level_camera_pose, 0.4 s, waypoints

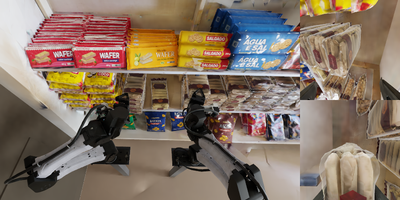R 269 614 452, 38 -1 92, 2 100 1, 51. L -106 607 382, 14 33 93, 6 -94 33, 91. Camera 852, 2 84 55, 100 -2 0
R567654363538499592502600501051 L473652345514533593506406533091

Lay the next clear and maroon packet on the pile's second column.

R594653362528499596501600501044
